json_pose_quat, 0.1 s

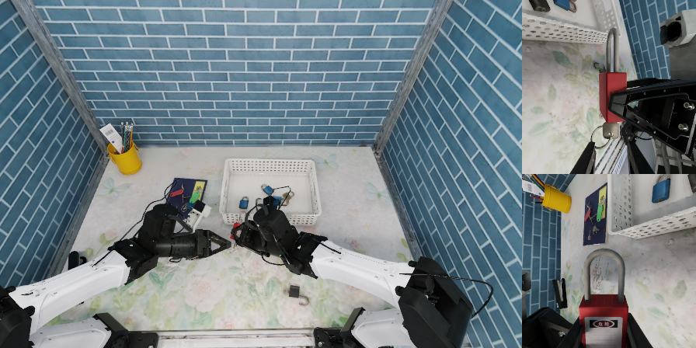R 251 -6 156, 50 63 -59, -2 -68 -74, 38. L 215 35 162, 21 -87 -44, -26 -48 84, 30. Camera -130 -51 868, 64 -2 -77, -1 -100 1
{"right": {"position": [0.251, -0.006, 0.156], "rotation": [0.386, -0.885, 0.113, -0.234], "gripper": 0.038}, "left": {"position": [0.215, 0.035, 0.162], "rotation": [0.506, 0.846, -0.058, 0.158], "gripper": 0.030}}

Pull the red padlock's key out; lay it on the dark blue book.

{"right": {"gripper": 0.000}, "left": {"position": [0.219, 0.021, 0.155], "rotation": [0.501, 0.846, -0.059, 0.174], "gripper": 0.031}}
